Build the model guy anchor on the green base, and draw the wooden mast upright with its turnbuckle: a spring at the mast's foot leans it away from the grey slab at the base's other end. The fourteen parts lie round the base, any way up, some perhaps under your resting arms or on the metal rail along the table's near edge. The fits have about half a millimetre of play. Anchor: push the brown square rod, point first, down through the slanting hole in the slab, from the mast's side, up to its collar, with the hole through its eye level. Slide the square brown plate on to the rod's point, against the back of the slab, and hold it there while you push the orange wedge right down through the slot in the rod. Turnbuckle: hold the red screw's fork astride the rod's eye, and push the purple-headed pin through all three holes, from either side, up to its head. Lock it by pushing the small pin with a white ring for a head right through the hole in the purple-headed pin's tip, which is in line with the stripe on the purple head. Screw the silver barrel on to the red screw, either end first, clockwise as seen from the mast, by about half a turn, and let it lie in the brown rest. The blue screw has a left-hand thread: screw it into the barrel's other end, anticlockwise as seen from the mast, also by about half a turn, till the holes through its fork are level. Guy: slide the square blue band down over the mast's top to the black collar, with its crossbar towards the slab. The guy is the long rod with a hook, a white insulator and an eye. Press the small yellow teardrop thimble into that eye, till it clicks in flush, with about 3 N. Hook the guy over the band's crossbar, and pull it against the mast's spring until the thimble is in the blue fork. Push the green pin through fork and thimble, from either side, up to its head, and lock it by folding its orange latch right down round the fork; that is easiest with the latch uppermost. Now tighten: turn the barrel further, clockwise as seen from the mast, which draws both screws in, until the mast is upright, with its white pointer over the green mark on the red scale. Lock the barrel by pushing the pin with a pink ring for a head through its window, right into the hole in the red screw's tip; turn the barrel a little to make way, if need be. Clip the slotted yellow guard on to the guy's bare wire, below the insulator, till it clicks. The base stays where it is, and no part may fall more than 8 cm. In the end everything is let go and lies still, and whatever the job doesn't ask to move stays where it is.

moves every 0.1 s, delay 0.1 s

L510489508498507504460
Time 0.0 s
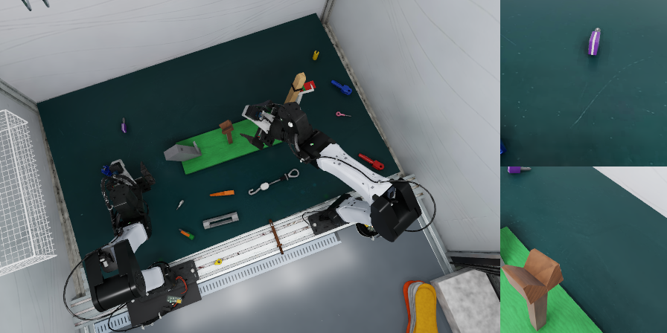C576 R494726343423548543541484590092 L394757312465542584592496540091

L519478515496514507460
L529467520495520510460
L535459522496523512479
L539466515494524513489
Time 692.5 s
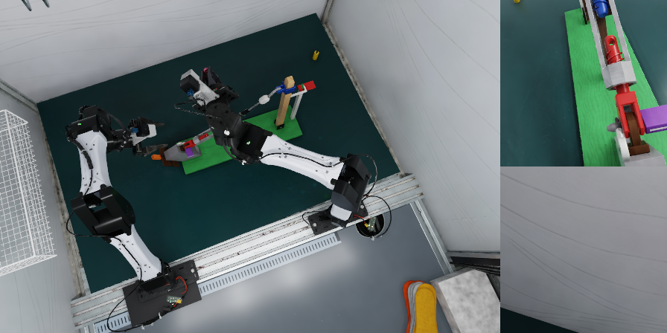C576 R468682359472504596584452526016 L429732333587541528522519404063

R490503482502502513490 L501495499
R491504482502502513490 L501495499
R494506483502502513490 L501495499
R492511479502502513490 L502495499
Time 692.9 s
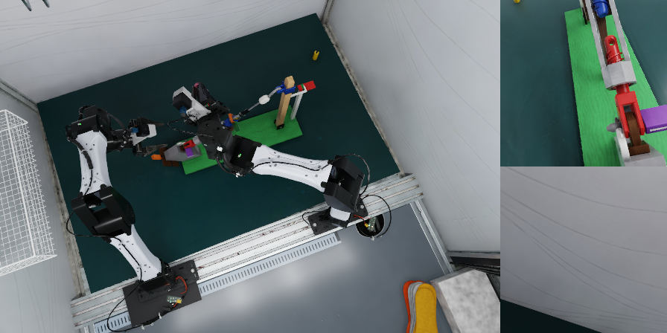C576 R462688352469503595585455529016 L429732333587541528522519404063

R494507484502502511490 L501496499
R495510484502502510490 L501496499
R498511485502502510490 L501496499
R497516482501502510490 L501496499
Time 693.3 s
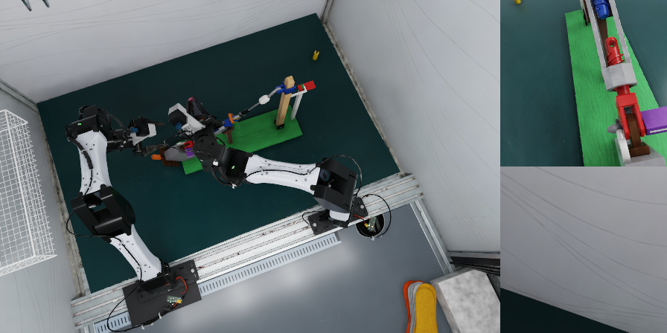C576 R457696346467502594585457530016 L429731334587541528522519404063

R497510486501502509490 L501496499
R498513487501502508490 L501496499
R501515488501503508490 L501497499
R501520487501503507490 L501497498
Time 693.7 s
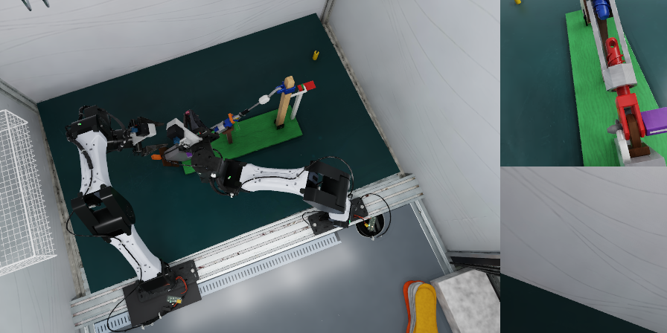C576 R454704340465501594584457532016 L429731334587541528522518404063

R501515489501503507490 L501497499
R503512492501503506490 L501497498
R506506495501503506490 L501497499
R507505496501503506490 L501497499
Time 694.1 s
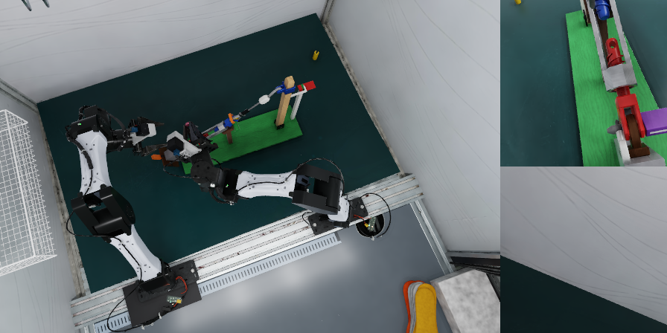C576 R452714336464502593583456533016 L429731334587541528523518404063

R506505496501503505490 L501497499
R506504496501503505490 L501497499
R506501498501503505490 L501497499
R506499499501503505490 L501497499
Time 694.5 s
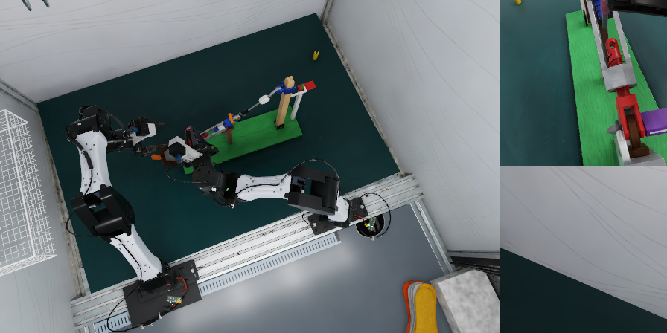C576 R452718334464502593583455533016 L429731334587541528523518404063

R506498499501504505490 L501497499
R506499499501503505490 L501497499
R506501498501503505490 L501497499
R506500499501503504490 L500497499
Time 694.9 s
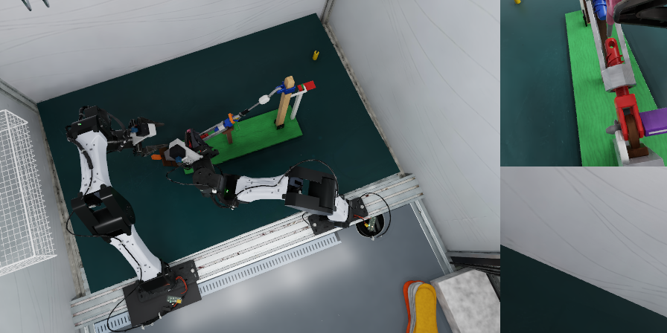C576 R452720333464502593583455533016 L429731333587541528523518404063

R505497500501503505490 L500498500
R506494500501503505490
R506492501501503506490
R506493501500503505490
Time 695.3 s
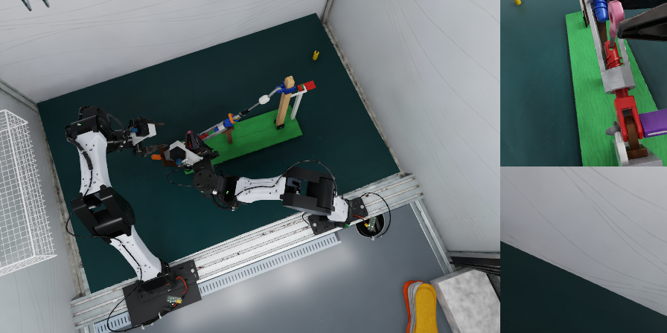C576 R451722332464502593582454533016 L430731333587541528523518404063

R506493501500503505490
R506493501500503505490
R506493501500503505490
R506493501500503505490
R506493501500503505490
R506493501500503505490
R506493501500503505490
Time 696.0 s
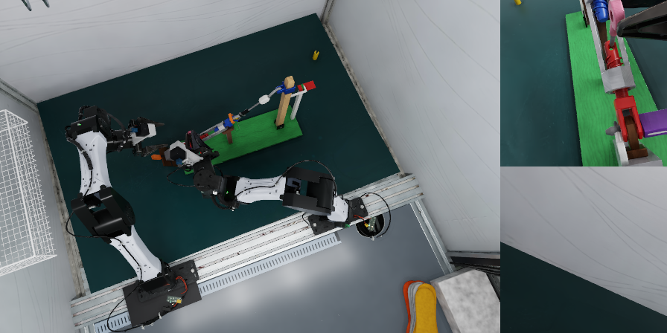C576 R452722332464501593583454532016 L430731333587541528523518404063

R504494501500502504490
R503495501500501504490
R502495500500501503490
R502495500
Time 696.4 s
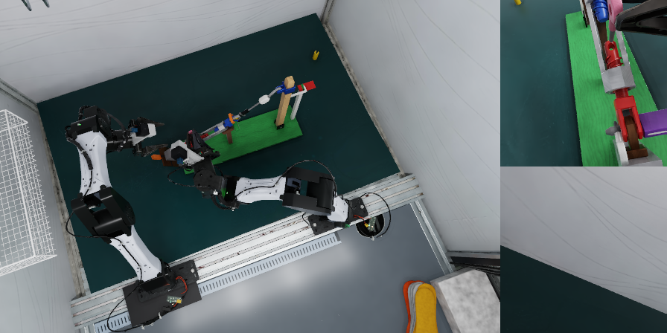C576 R453721333466501594584456531016 L430731333587541528523518404063

R501496500
R501496500
R501496500
R500496500
R501496500
R500496500
R500496500
R500496500
R501496500
R501496500
R500496500
R500496500
R500496500
R500496500
R502499502498501501490
R503501504496502500490
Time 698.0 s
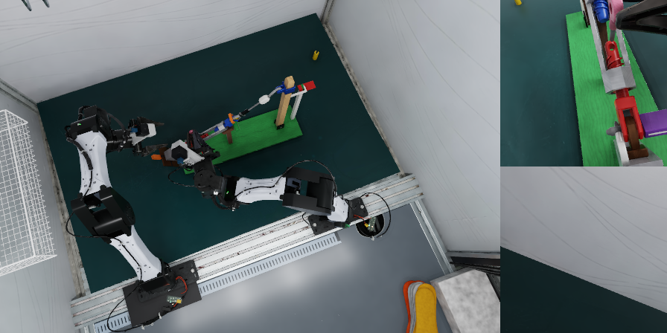C576 R453721333467501594585457530016 L429731333587541528523518404063

R503502505496502499490
R504501505497502499490
R504498505
R505498504
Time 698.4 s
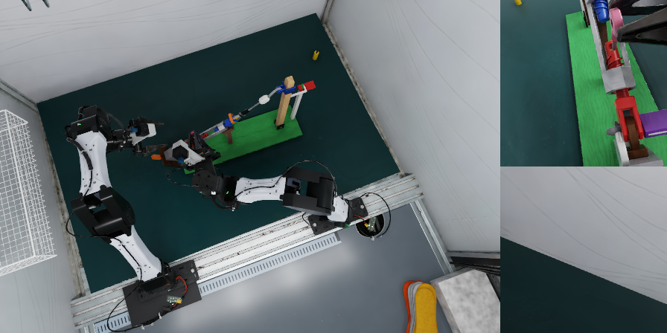C576 R453724333467504594585457531016 L429731333587541528523518404063

R506499504
R506499504
R505498504
R504496503
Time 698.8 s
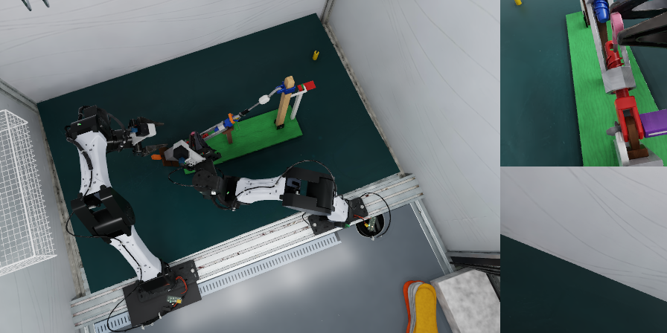C576 R454725333467505594585457531016 L429731333587541528523518404063

R503495503
R504495503
R504495503
R504495503
R503495503
R504495503
R503495503
R503495503
R503495503
R503495503
R503495503
R503495503
R503495502
R503495502
R502495501
R502495500
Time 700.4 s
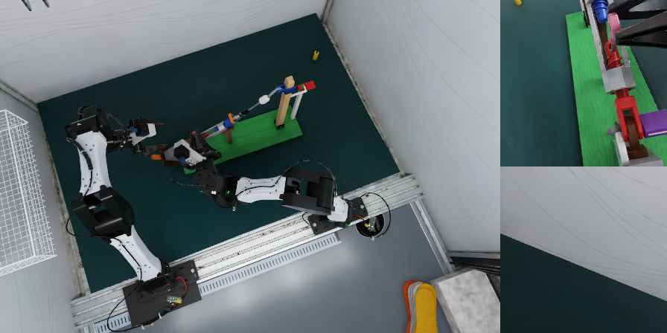C576 R454725333468505595585457531016 L429731333587541528523518404063

R501495500
R501495500
R501495500
R501495500
R501495500
R501495500
R501496500
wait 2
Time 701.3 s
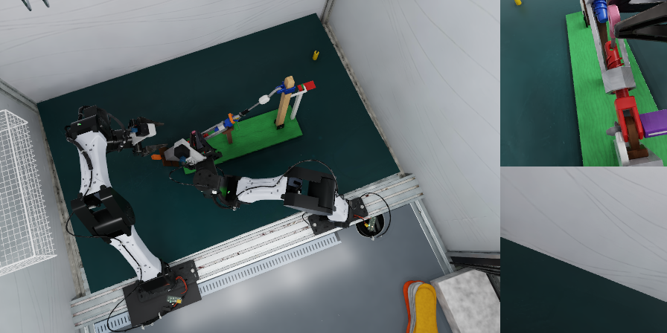C576 R454724333468504595585458531016 L429731333587541528523518404063

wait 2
R501504501
R502505501
R503507501501499500490
R503507501
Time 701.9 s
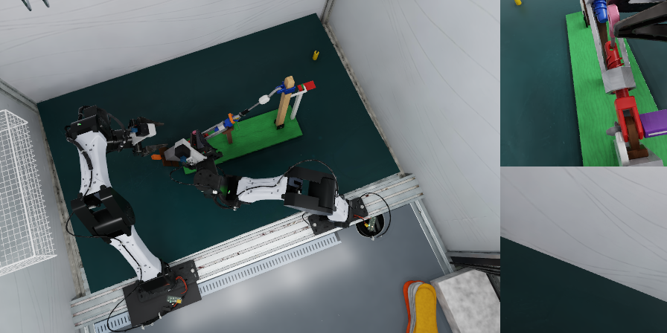C576 R455724334468504595585457531016 L429731333587541528523518404063

R501504501
R499502500
R498502500
R498503500
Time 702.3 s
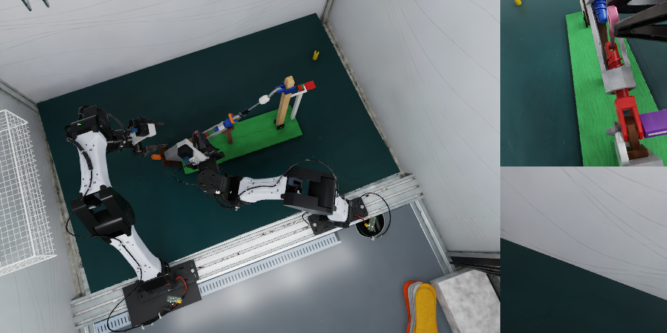C576 R456725334468503595586459531016 L429731333587541528523518404063

R498503500
R498503500
R498503500
R498503500
R498503500
R498504500
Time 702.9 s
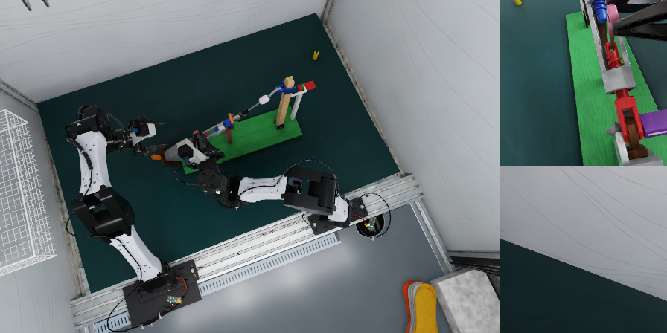C576 R456725334468503595586459530016 L429731333587541528523518404063

R498504500
R499504500
R499504500
R499504500
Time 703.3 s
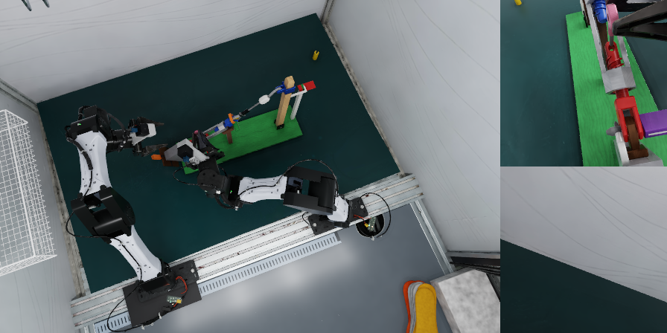C576 R456725334468503595586459531016 L429731333587541528523518404063

R499504500
R499504500
R499504500
R499504500
R499504500
R499504500
R499503500
R499503500
R499503500
R499503500
R499503500
R499505500
R500506500
R500508500
R500508500
R500507500
R500505500
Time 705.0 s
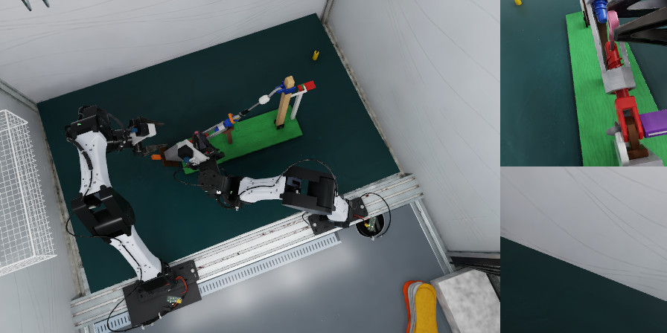C576 R456726334467503594585458531016 L429731333587541528523518404063

R500503500
R500503500
R500503500
R500502500
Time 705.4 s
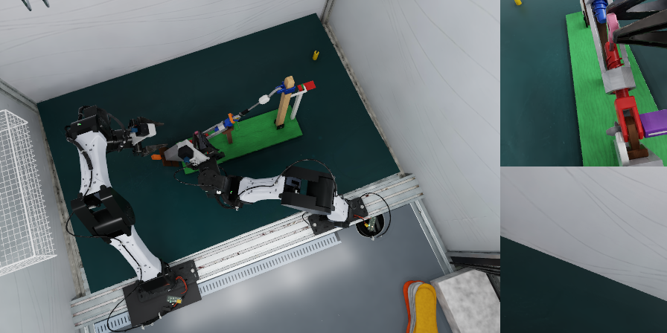C576 R456726334467503594585458531016 L429731333587541528523518404063

R500502499
R500502499
R500502499
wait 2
R501504500
R502506500
R503507500
R503507501
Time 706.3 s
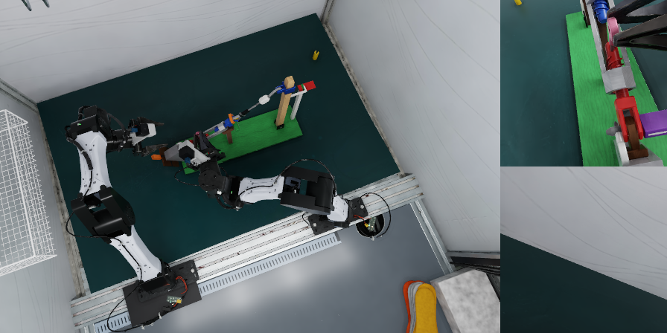C576 R457728334468503595585457530016 L429731333587541528523518404063

R503506501
R502505501
R502505501
R502504501
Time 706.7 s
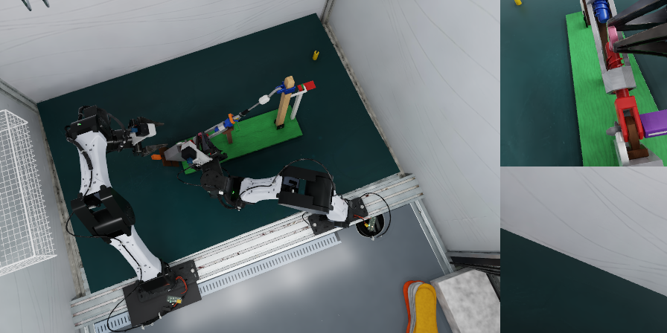C576 R458731334468504595585457530016 L429731333587541528523518404063

R502505501
R501505501
R501504501
R501504501
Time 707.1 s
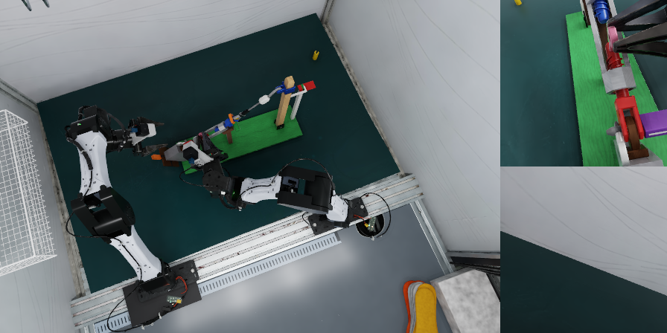C576 R458731334467502595586459531016 L429731333587541528523518404063

R501504500
R501505500
R501504500
R501504500
R501504501
R501505501
R501504501
R501504501
R501504501
R501504501
R501504501
R501504500
R501504500
R501504500
R501504500
R501504500
R501504500
R501504500
R501504500
R500504500
R500504500
R500504500
R500504500499500498538
R500504500499500498538
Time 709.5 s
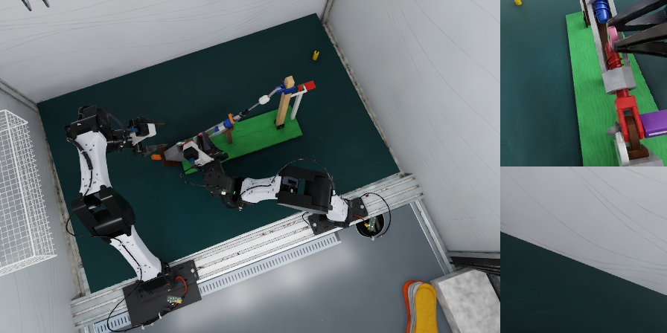C576 R458731334467503594586459531020 L429731333587541528523518404063

R500502501499500499528
R499498501
R499498500
R499498500
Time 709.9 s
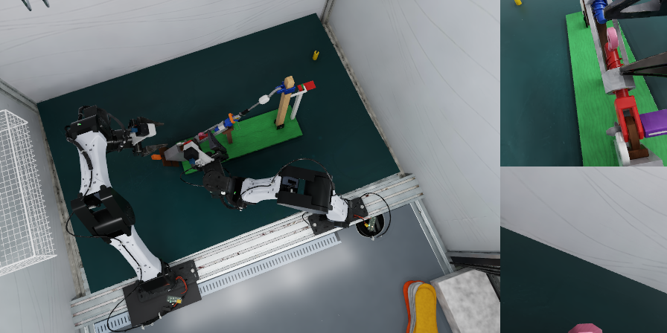C576 R459732334467504594585458531053 L429731333587541528523518404063

R499498501
R503498489
R507498478
R506493477499500499489
R505485481499501499489
R495459509498502503493
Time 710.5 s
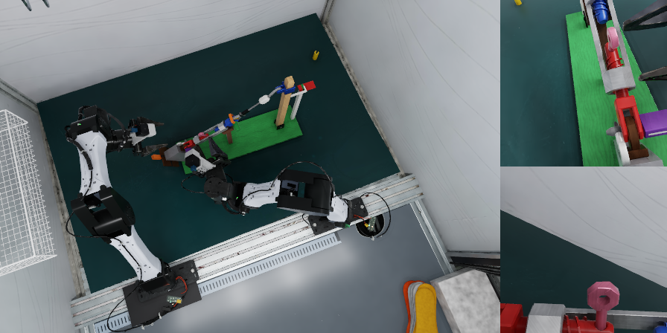C576 R460737330466507594582453533045 L429731333587541528523518404063

R486437531497502506500
R485435528498501510500
R489433538496500508500
R497434551495501506500
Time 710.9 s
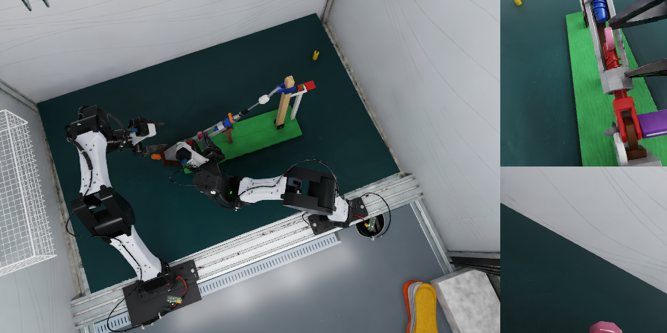C576 R456731335467513594579449534041 L429731333587541528523518404063

R499438550494500503500
R502441542494498503500
R509440539496501504500
R513439533499504508500
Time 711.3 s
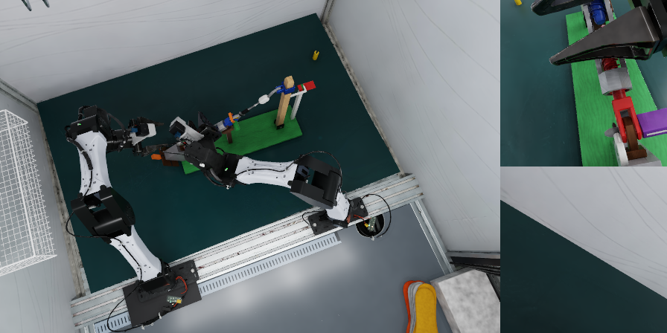C576 R453727348466526591573446543041 L429731333587541528523518404063

R517436531503507512500
R519435529507510515500
R520433528509511516500
R520432527510512516500
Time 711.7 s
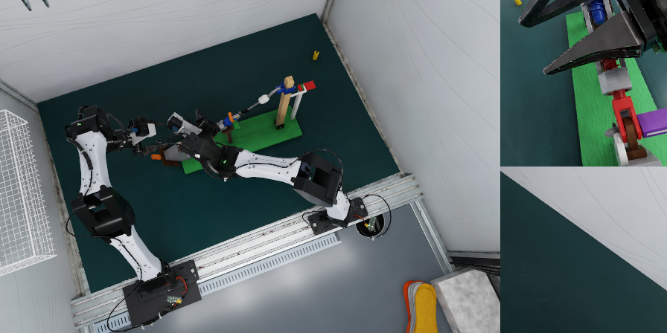C576 R452729349463535586568446551042 L429731333587541528523518404063

R520432526510512516500
R521432526510512516500
R521432526510512516500
R521432526510512516500
R521432526510512516500
R521432526510513516500
R521432526510513516500
R521432526510512516500
R521432526510512516500
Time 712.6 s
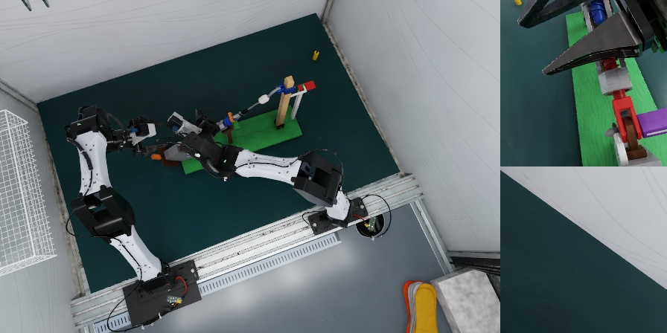C576 R452729349463535586567447551042 L429731333587541528523518404063

R520432526510512516500
R500500500500500500500
hold
R501497502
R499491503501501503500
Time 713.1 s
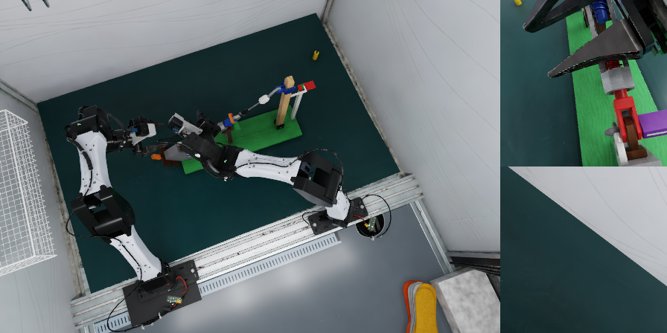C576 R453731349464537585566445552041 L429731333587541528523518404063

R497485503502501505500
R497485503502501505500
R497485503502501505500
R496483500502501505500
R496481498502501505500
R496480497502501505500
R496479495502501505500
R496477494502501505500
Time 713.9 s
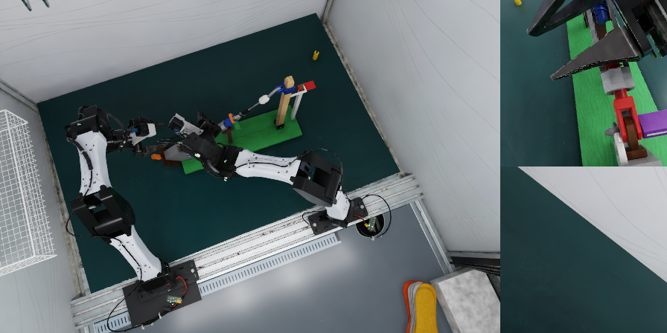C576 R453732349464538585565445552041 L429731333587541528523518404063

R496476494503501505500
R496474492503501505500
R495472490503501505500
R495471490503501506500
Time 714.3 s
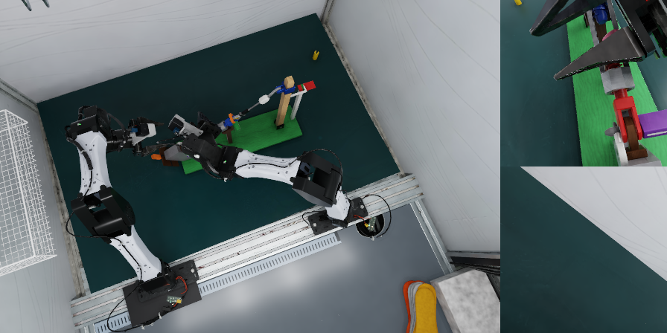C576 R454732348465539585565444552041 L429731333587541528523518404063

R495469490503501506500
R494467489503500507500
R493466489502500508500
R493465488502499509500
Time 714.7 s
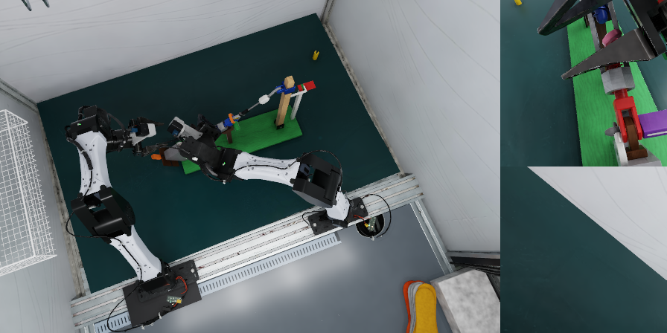C576 R454732347467539586564442551041 L429731333587541528523518404063

R493463487502499509500
R493463486503499510500
R493461485503498510500
R493460484503498511500
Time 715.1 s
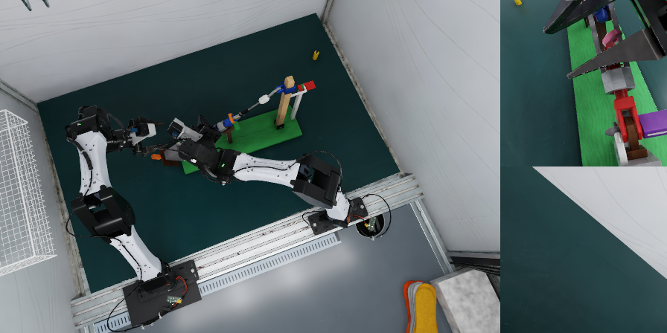C576 R454732345469540586564441550041 L429731333587541528523518404063

R493460484502498511500
R494460484502498511500
R495460485502498511500
R496460487502499511500
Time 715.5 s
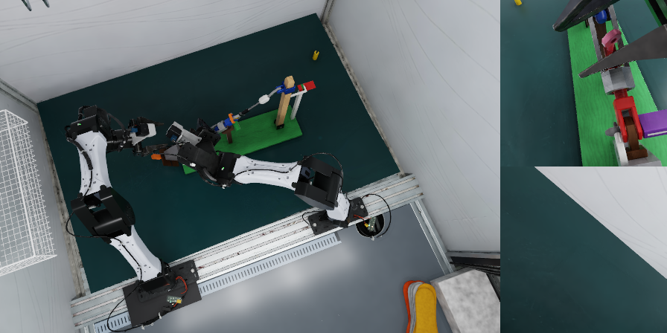C576 R454732342468540586563441551041 L429731333587541528523518404063

R497458488503500511500
R498457488503500511500
R498457488503500511500
R499456489503501512500
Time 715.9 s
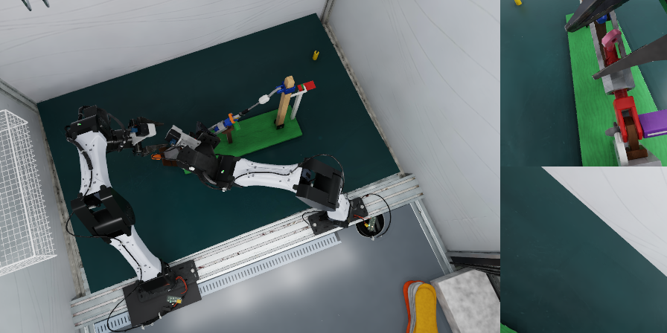C576 R453731339467541585562441552041 L429731333587541528523518404063

R500455489504501512500
R500456490504501512500
R500456489504501511500
R501458489503501511500
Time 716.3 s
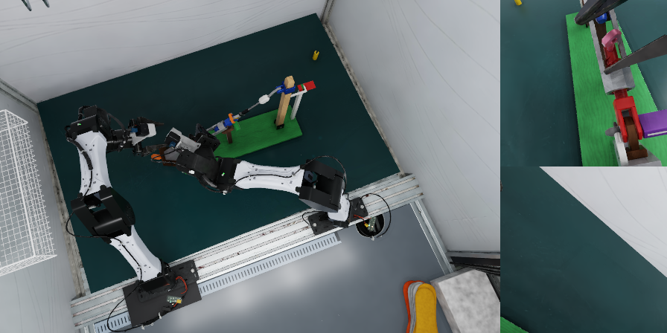C576 R453729337466540585562442552041 L429731333587541528523518404063

R501459490503501511500
R501459489503501511500
R501458489503501511500
R501459489503501511500
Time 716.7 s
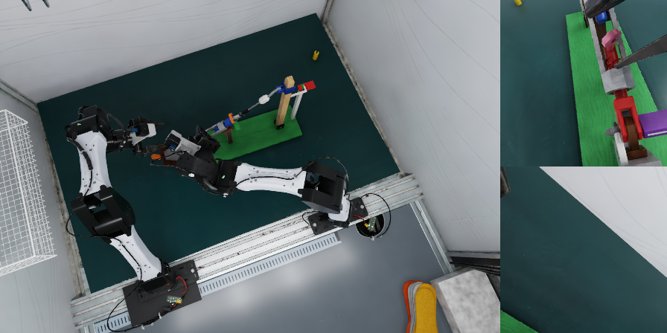C576 R454728335466540585562442552041 L429731333587541528523518404063

R501458489503501511500
R501458489503502511500
R501458490503502511500
R500458492503501511500
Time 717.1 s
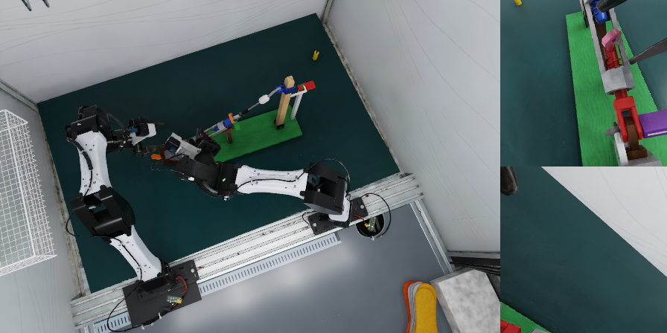C576 R454728333467541585562441552041 L429731333587541528523518404063

R499457495503501512500
R499456496503501513500
R498457496504501513500
R498457496504501512500
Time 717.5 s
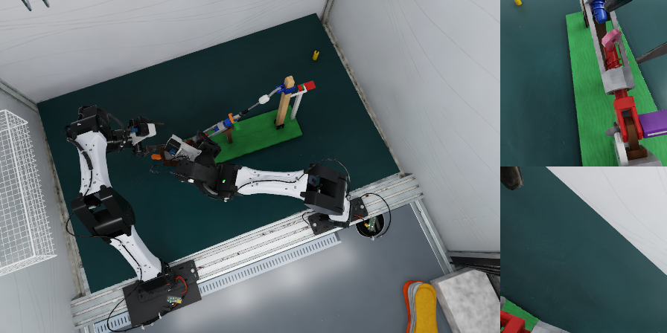C576 R455728332467541585562441552041 L429731333587541528523518404063

R498458497503501512500
R498458496503501512500
R498458496503501512500
R497458496503501513500
